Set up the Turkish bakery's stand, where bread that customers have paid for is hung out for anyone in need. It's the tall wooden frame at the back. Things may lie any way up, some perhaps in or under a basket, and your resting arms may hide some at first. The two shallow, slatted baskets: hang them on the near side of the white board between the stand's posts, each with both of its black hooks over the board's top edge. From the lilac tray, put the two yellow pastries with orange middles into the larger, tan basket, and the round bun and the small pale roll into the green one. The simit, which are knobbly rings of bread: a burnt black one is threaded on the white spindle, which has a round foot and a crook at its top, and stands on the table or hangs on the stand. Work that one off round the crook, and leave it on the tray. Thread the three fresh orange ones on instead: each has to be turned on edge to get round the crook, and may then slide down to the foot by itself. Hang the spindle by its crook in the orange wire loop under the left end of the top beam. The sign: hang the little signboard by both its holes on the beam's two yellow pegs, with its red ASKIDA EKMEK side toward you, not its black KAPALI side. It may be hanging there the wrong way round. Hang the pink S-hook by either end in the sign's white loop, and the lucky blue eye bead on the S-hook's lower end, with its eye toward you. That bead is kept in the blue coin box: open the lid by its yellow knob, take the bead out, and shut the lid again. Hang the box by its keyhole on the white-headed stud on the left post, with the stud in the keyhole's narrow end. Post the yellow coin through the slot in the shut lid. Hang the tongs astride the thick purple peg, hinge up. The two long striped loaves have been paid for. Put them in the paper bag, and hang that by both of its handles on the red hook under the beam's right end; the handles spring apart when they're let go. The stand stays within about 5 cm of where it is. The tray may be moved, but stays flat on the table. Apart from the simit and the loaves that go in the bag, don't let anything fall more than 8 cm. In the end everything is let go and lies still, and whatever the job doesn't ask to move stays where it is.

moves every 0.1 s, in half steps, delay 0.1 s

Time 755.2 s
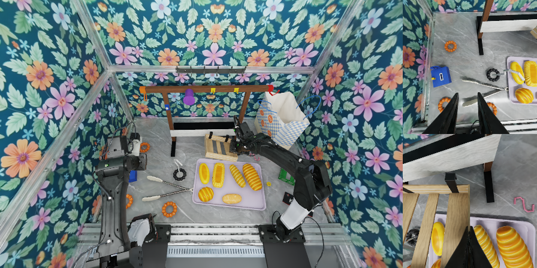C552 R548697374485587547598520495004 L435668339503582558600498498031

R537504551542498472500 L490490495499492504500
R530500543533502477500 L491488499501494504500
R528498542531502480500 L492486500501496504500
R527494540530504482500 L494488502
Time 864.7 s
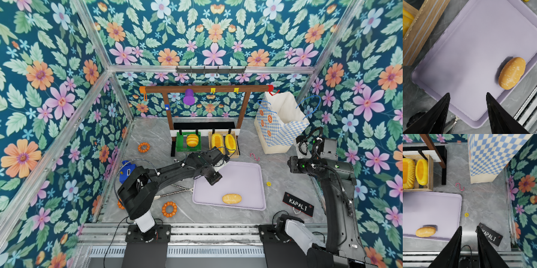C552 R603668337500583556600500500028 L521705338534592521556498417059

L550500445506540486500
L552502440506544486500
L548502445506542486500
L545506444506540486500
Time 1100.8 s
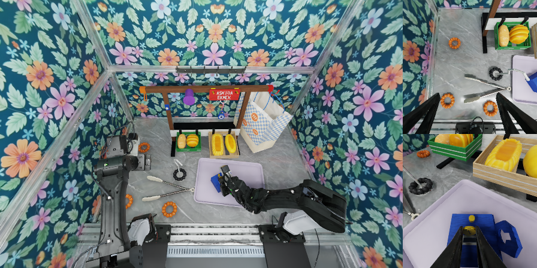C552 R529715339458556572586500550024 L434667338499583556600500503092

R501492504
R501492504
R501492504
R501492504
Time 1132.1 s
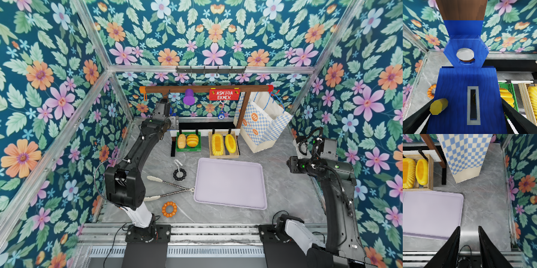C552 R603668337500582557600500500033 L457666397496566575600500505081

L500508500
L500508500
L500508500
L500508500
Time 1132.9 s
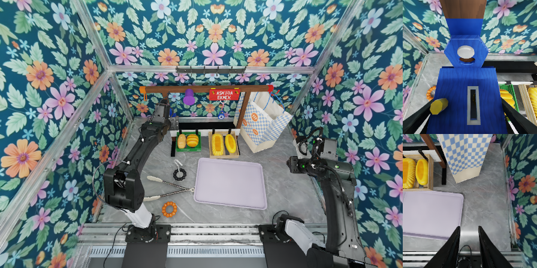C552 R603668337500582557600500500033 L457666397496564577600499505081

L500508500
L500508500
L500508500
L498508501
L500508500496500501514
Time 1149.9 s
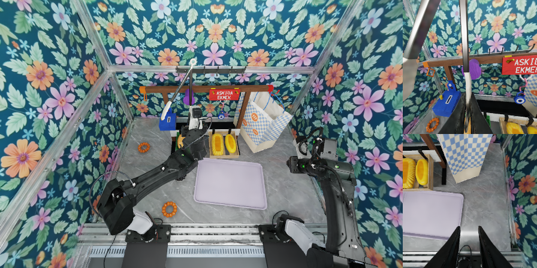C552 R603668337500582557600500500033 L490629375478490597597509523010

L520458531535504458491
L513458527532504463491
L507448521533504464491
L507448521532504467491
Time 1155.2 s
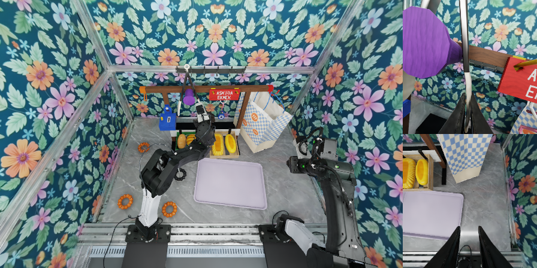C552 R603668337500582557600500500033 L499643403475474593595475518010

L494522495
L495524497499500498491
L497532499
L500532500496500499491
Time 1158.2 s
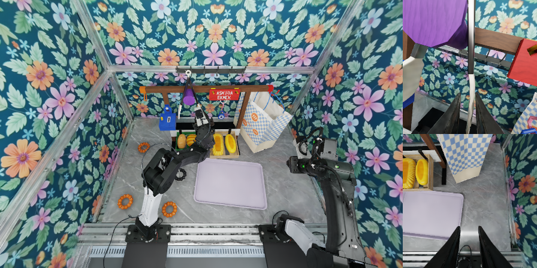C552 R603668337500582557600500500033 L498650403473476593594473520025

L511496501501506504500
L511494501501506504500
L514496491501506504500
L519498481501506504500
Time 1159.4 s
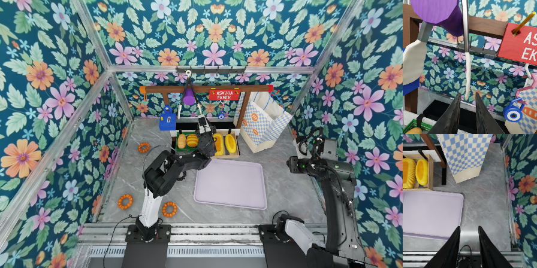C552 R603668337500582557600500500033 L502657396478478595596477517025

L486488423498506507500
L472492417492514515500
L467482435495512512500
L471480446493520517500
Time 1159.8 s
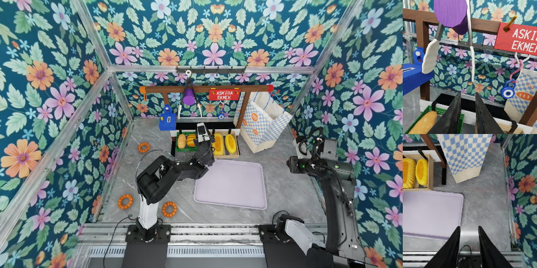C552 R603668337500582557600500500033 L500659384482481597597483515025

L474500451487528525500
L468524445477534534500
L466520444477536533500
L472522444477538533500
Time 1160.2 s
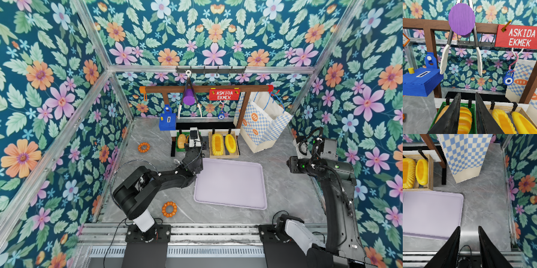C552 R603668337500582557600500500033 L492659375494487599600495505025

L478532442473540536500
L478542442470540539540
L477546440469542541540
L476550438470542543540
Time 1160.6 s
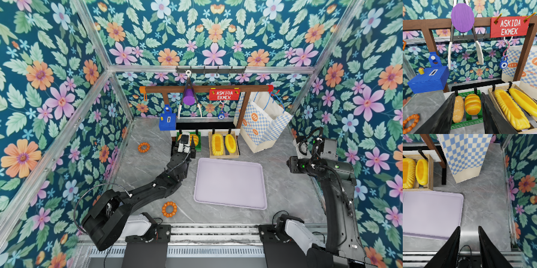C552 R603668337500582557600500500033 L484660366512497599599509489053

L476556436468542544529
L477560434466542546520
L476564432466544546506
L474572431466546544500
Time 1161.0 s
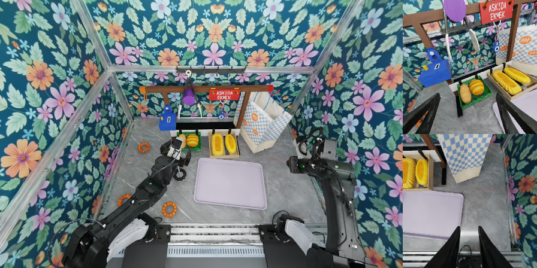C552 R603668337500582557600500500033 L477663357527512596593523471092

L473578427465548541500
L491564444472538530500
L509554449480542517500
L520542456490546507500
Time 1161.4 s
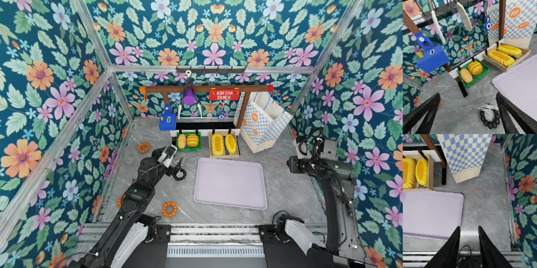C552 R603668337500582557600500500033 L470671349537530588583531454092

L512538458494546500500
L513536456497548497500
L519530460503548491500
L520528464510548486500
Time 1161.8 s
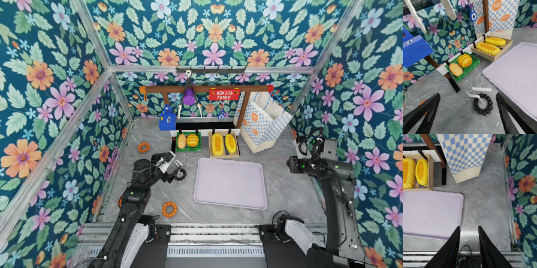C552 R603668337500582557600500500033 L468680345551537578575527439092

L520524471516546484500
L519514475522544483500
L510518484520538483500
L501526489519532486500
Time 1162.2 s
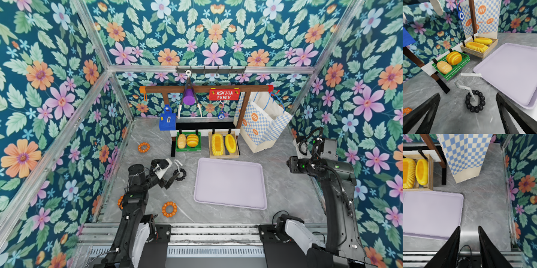C552 R603668337500582557600500500033 L467688341565531569567520429092

L493530492517526488500
L491532492518524490500
L487538493510518493500
L487542493505514494500
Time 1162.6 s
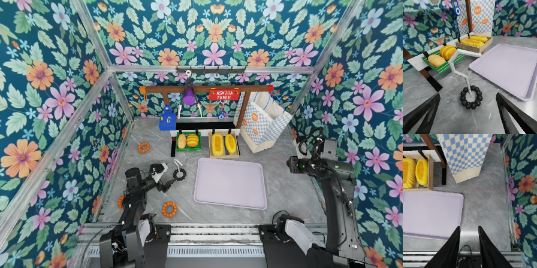C552 R603668337500582557600500500033 L464699340572527564564511424092

L489542493501510497500
L496522493506510500500
L498520494504508501500
L498520494504508499500
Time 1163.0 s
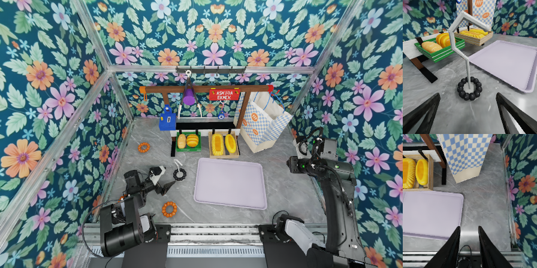C552 R603668337500582557600500500033 L461707340573528562563504423092

L496526495499506496500
L498524492499506496500
L500516494501506497500
L500510494502506499500
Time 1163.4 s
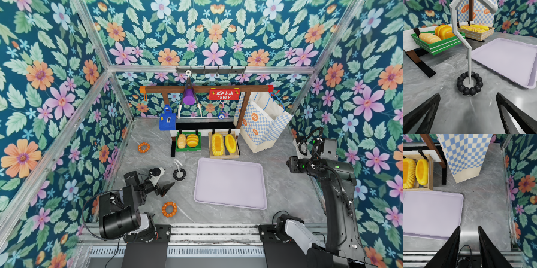C552 R603668337500582557600500500033 L460712339574530561564500423092

L500510494501506497500
L500510494499506498500
L502514493499506496500
L503508495499506496500
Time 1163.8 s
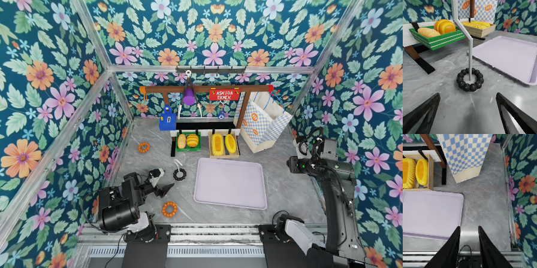C552 R603668337500582557600500500033 L459715339573531560564499423092

L503502497501506496500
L504494501505506496500
L504492501505506496500
L504490501505506496500
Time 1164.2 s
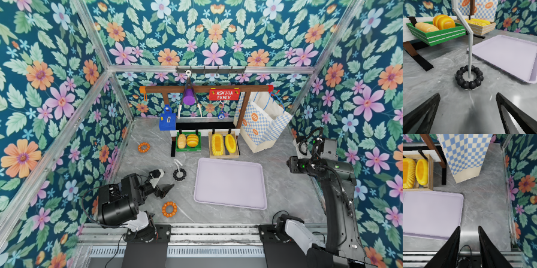C552 R603668337500582557600500500033 L459716339573532560564498423092

L506490498503506497500
L504492499504504499500
L503494501
L502496499
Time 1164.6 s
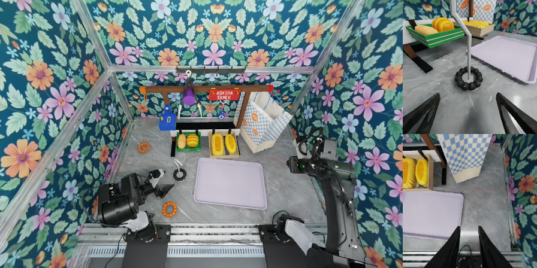C552 R603668337500582557600500500033 L459716338575530559563498422092

hold
hold
hold
hold
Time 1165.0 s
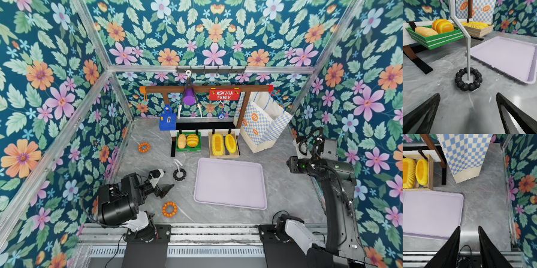C552 R603668337500582557600500500033 L459715338575530559562499422092

hold
hold
L519512515
L536524528
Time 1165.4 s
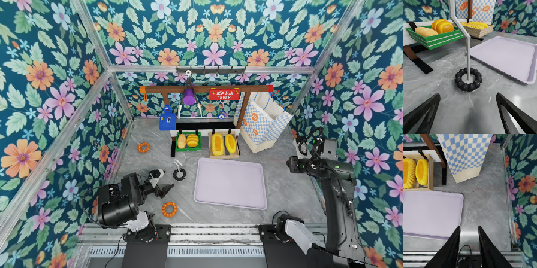C552 R603668337500582557600500500033 L460715339575530559562499421092

L531524526
L513516529501490504500
L503502537508486506500
L506510534506488505500
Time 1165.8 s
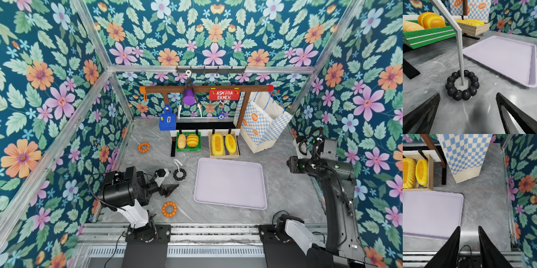C552 R603668337500582557600500500033 L466718341578530555558497419092

L509514529501488504500
L503508529503486503500
L500504527505488503500
L500504525503488503500
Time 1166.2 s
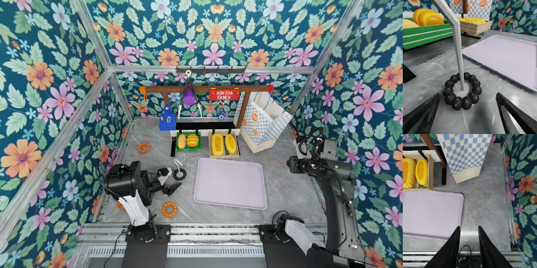C552 R603668337500582557600500500033 L469720343578530555558497419092

L499504523503488503500
L499504523503490503500
L498508521501488502500
L500508521501490502500
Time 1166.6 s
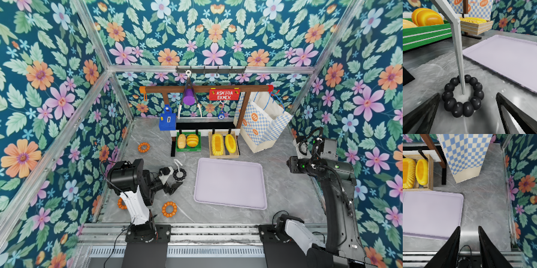C552 R603668337500582557600500500033 L470721345578530555559498419092

L502508520501490502500
L501508523503490503500
L501508523501488504500
L500508521501488502500
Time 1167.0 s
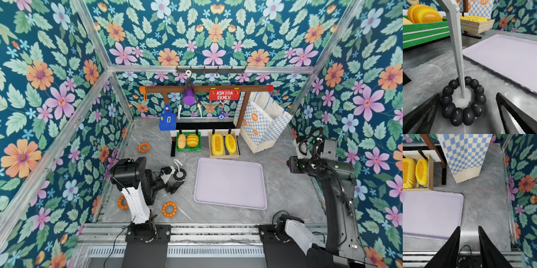C552 R603668337500582557600500500033 L472722346578530555558498419092

L500506521503488501500
L497506518501488502500
L495502516503490501500
L492498513503490501495
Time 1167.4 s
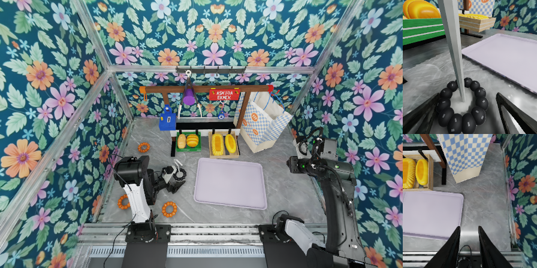C552 R603668337500582557600500500033 L473723347578530555559497419092

L492498513503490501495
L491502511501490502492
L490502509501490502492
L492502507501492502492
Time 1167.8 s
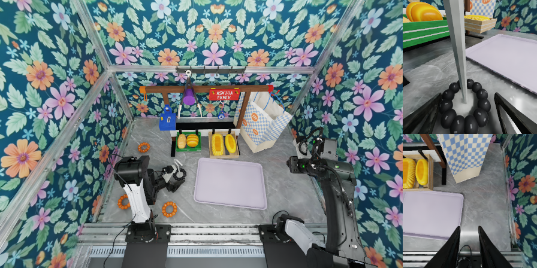C552 R603668337500582557600500500033 L473723348577530557560498420084

L495502504501494502492
L498502501500496500492
L499502498498498501492
L501502497498500501492
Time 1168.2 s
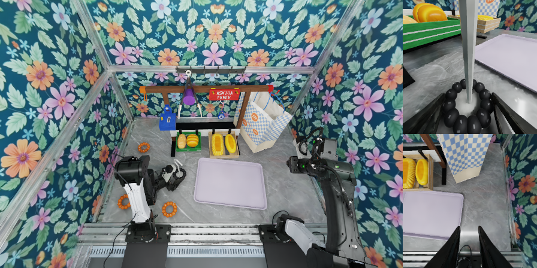C552 R603668337500582557600500500033 L472723349575530560562499422075

L501502497498500501495
L501502497498500501495
L501502497498500501506
hold
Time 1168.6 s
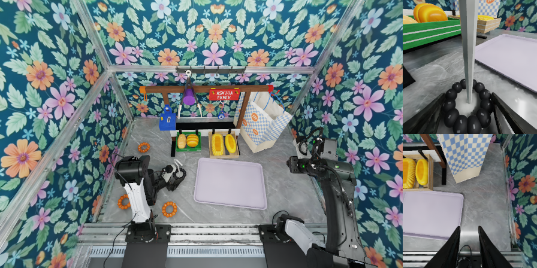C552 R603668337500582557600500500033 L472723349574530560563499422075

hold
hold
hold
hold
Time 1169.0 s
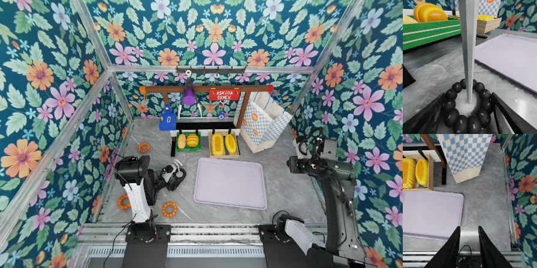C552 R603668337500582557600500500033 L472723349574530560563499422075

hold
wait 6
L499496498
L497490499
L497486499
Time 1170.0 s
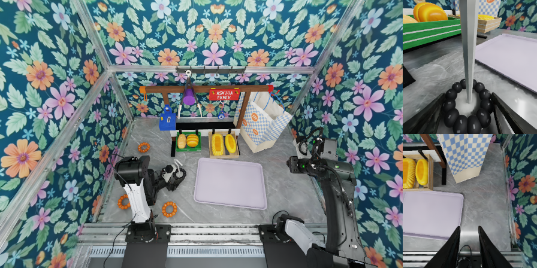C552 R603668337500582557600500500033 L472723349574531560563499422075

L498482501
L499476503
L497472505506502500500
L497470505508502500500
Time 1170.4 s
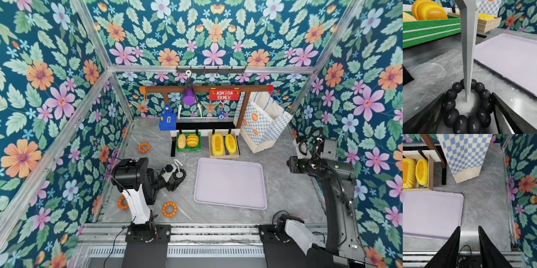C552 R603668337500582557600500500033 L472722348574533559563496422075

L497470505508502500500
L497470505508502500500
L497468505508502500500
L498468507508502500500
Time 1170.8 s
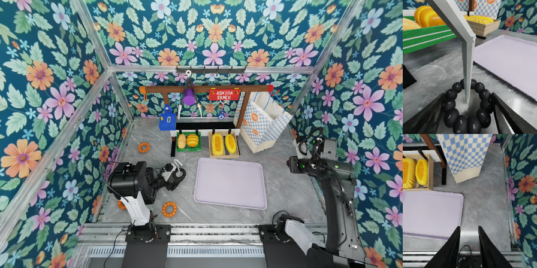C552 R603668337500582557600500500033 L472719348574533559563496422075

L498470507508502500500
L496470508508502500500
L497468509510502499500
L495464512510502499500
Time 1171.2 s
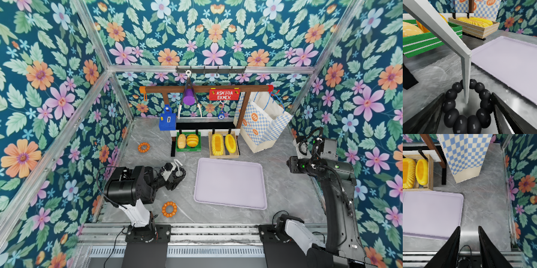C552 R603668337500582557600500500033 L472717348574534558563495423075

L495464512510502499500
L496460514512502498500
L498460513512502498500
L498460513512502498500
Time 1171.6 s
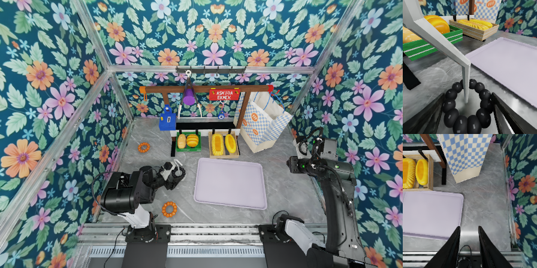C552 R603668337500582557600500500033 L472715347574534558563495423075

L497458516512502498500
L497456516512502498500
L497456516512502498500
L497458516510504497500
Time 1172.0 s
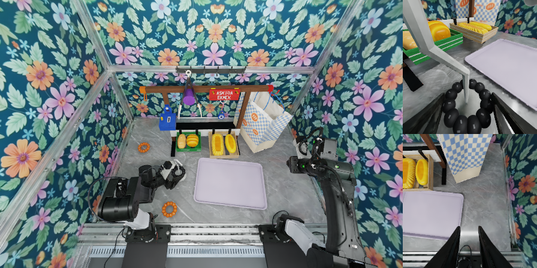C552 R603668337500582557600500500033 L472712347574534559563496423075

L497458516510504497500
L497456516510502497500
L498456513512502498500
L498454513512502498500
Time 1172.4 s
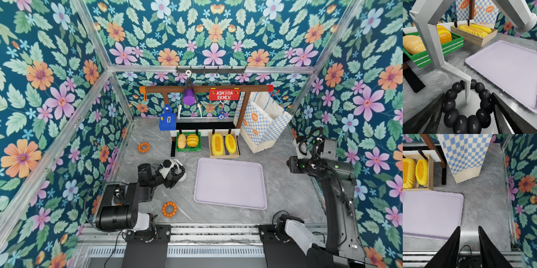C552 R603668337500582557600500500033 L471709347574534558563495423075

L497456516512502498500
L497456516512502498500
L495456516512502498500
L495456516512504498500
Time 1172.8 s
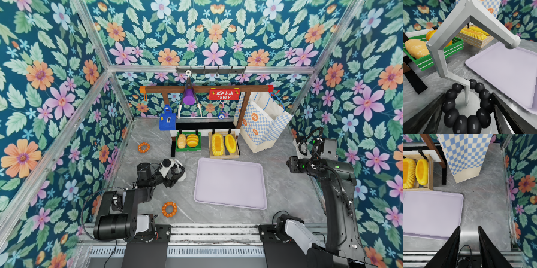C552 R603668337500582557600500500033 L471707347574534559563495423075

L495454518513504500500
L497456518513504500500
L497456516515504500500
L496456514515504502500
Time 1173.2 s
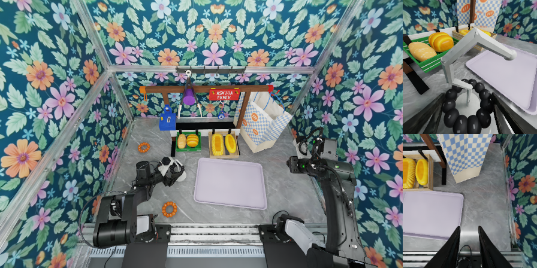C552 R603668337500582557600500500033 L471705348574534558564494423075

L496454514517504501500
L497452516517504501500
L497454518517504501500
L495456518517504501500
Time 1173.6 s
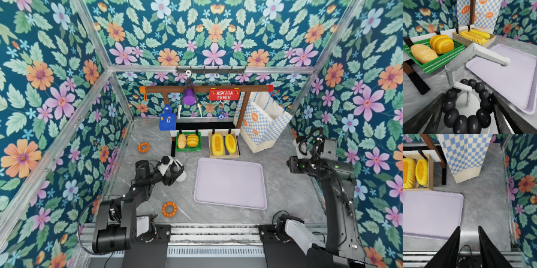C552 R603668337500582557600500500033 L471703348574535558564494423075

L495454518518504503500
L495448516520504504500
L495444516520504504500
L495444516521504506500
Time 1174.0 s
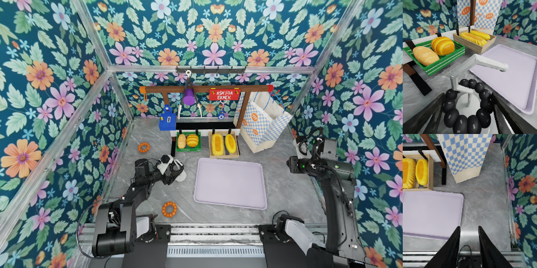C552 R603668337500582557600500500033 L470700348573535558563495423075

L497446516521504508500
L497452516523504512500
L497456516526504515500
L495460516527502519500
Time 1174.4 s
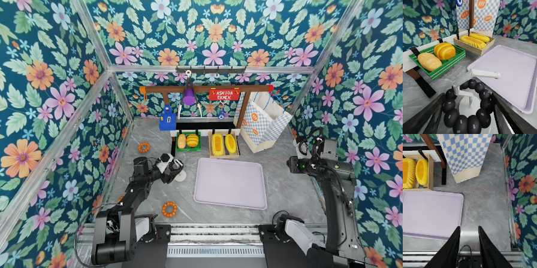C552 R603668337500582557600500500033 L470697348573535559563500422075

L493460519527500521500
L493460519530500522500
L494458521530500522500
L492460521530500522500
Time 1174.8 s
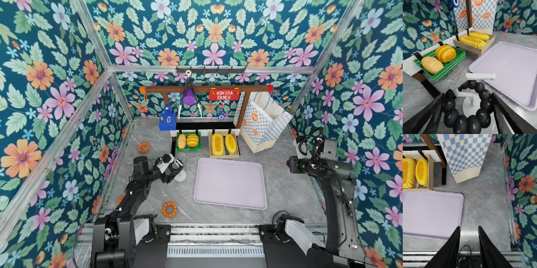C552 R603668337500582557600500500033 L470695348571537560561509421075

L493460523529500520500
L493460523529498520500
L495458523529498520500
L495456523529498520500
